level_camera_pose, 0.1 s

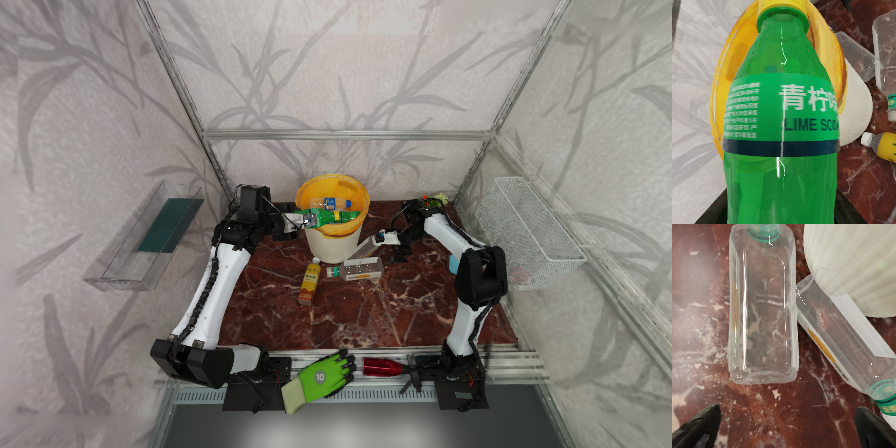R 202 770 498, -50 87 1, -12 -8 99, 87. L -107 547 467, 50 58 64, 13 68 -72, 53. Camera 888, 1 77 64, 100 -1 0
R551693374450587501488492599087 L473637367550558564513568428053

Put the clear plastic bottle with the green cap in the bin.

R551696371449586492486502599086 L472632368550553569514574434048
